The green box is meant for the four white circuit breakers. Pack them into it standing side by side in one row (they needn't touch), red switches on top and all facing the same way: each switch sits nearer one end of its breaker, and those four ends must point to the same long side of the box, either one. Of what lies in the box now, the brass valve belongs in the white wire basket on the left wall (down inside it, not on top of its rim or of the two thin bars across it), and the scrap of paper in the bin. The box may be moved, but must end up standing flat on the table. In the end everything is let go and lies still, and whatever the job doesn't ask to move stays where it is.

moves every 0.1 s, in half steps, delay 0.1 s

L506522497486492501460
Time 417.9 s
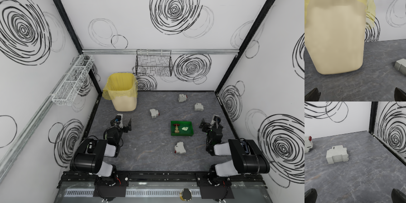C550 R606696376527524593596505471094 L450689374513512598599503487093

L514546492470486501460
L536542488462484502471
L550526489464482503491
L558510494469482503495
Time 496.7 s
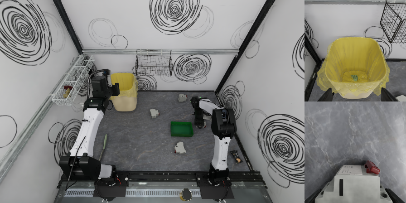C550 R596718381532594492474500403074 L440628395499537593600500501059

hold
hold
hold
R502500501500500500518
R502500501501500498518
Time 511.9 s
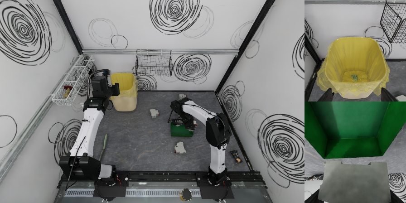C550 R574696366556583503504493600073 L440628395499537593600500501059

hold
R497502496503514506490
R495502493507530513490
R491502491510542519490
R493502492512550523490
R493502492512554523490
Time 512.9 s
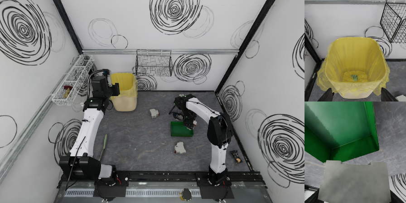C550 R573695367544590495541485590073 L440628395499537593600500501059

R488498493511556525490
R487498495511556525490
R486498497510556524490
R483498497508556523490
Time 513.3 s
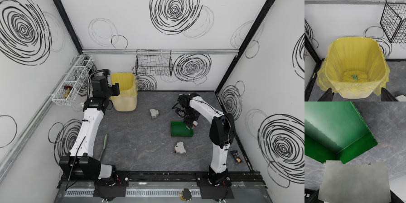C550 R573694366534594491563485576073 L440628395499537593600500501059

R483498497507558524490
R483496497507558524490
R483496497505558524490
R481494501505558524490
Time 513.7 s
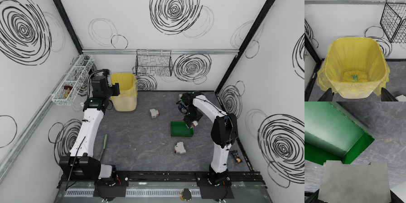C550 R573693366523596487582488556073 L440628395499537593600500501059

R478494502505558524490
R480496503502560524490
R480494503502560524490
R480494503502560524490
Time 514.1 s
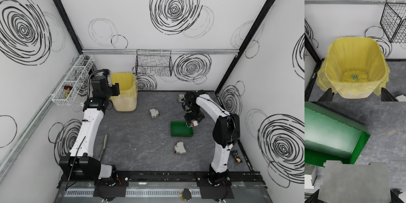C550 R573692365512598484594493532073 L440628395499537593600500501059

R477492503502558524490
R477492503500558525490
R477494503498558524490
R478496506495560525490
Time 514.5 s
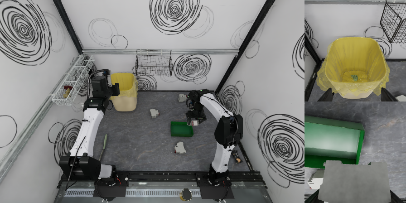C550 R573691365501598483600500506073 L440628395499537593600500501059

R477496508495560525490
R475500509494560527490
R475502509494560527490
R474504510494562527490
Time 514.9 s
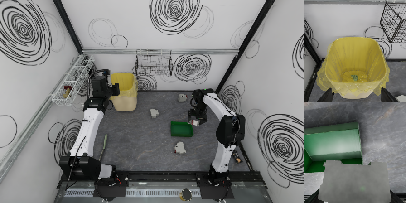C550 R573690366490598481597506478073 L440628395499537593600500501059

R475510511493562528490
R474512513493560528490
R475512516493560528490
R474510518492560530490
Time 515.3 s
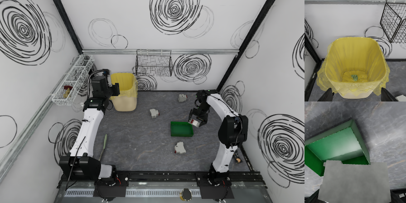C550 R573691365478596482587511451073 L440628395499537593600500501059

R473508519492560530490
R473508519492560530490
R471506518491558532490
R471506518490558534490
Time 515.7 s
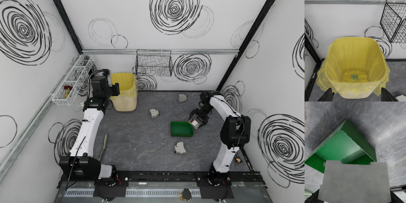C550 R573692366466593484569513429073 L440628395499537593600500501059

R473504519490558534490
R475504520490558534490
R474502522489556535490
R474502522488556537490
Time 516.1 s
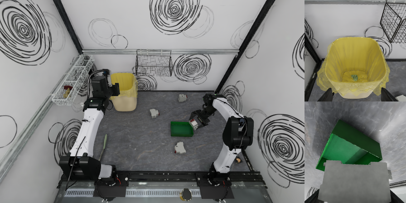C550 R573693365455588488546512412073 L440628395499537593600500501059

R475502525488556537490
R476500523488554539490
R475498525488554539490
R478498520488546537490
